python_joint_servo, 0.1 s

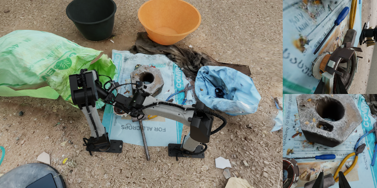R joints 69 96 79 -66 44 64, 224 33 167, 68 -16 -71, -4 -98 19, 24. L joints 17 116 69 -83 39 63, 240 190 54, -29 -75 -60, -39 -48 79, 17. Camera -159 35 894, 50 1 -87, 6 -100 2
right.servo_j([1.208, 1.681, 1.381, -1.148, 0.771, 1.124])
right.gripper.move(0.024)
left.servo_j([0.292, 2.026, 1.210, -1.441, 0.687, 1.107])
left.gripper.move(0.017)

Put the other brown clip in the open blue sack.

right.servo_j([1.274, 1.634, 1.308, -0.945, 0.678, 1.006])
left.gripper.move(0.010)
